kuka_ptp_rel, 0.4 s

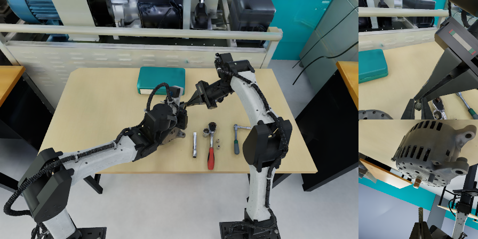R joints 10 123 124 -79 -50 77, 416 -108 226, 0 78 -62, -88 -29 -36, 3. L joints -50 105 74 16 -17 -12, 395 -84 249, 83 -52 -23, -50 -86 13, 8. Camera -82 -37 844, 57 -4 -82, -4 -100 2

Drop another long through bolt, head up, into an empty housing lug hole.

R: PTP_REL {A1 -0.24, A2 0.20, A3 0.59, A4 -0.68, A5 -0.04, A6 -0.36}
R: GRIP(17.9)
L: GRIP(0.0)
